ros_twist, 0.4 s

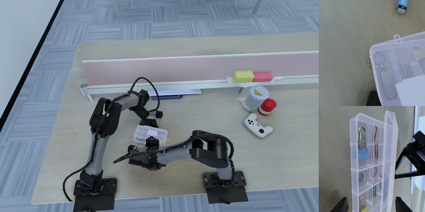R 195 38 45, 77 3 -64, 63 -16 76, 60. L 302 8 20, -42 -60 -68, -88 44 15, 0. Camera -167 5 944, 55 -2 -83, -5 -100 -1

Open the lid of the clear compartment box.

right_twist: {linear: {x: -0.001, y: 0.002, z: 0.000}, angular: {x: 0.00, y: 0.01, z: -0.01}}
right_gripper: {position: 0.060}
left_twist: {linear: {x: 0.000, y: 0.001, z: 0.000}, angular: {x: 0.00, y: 0.00, z: 0.00}}
left_gripper: {position: 0.000}
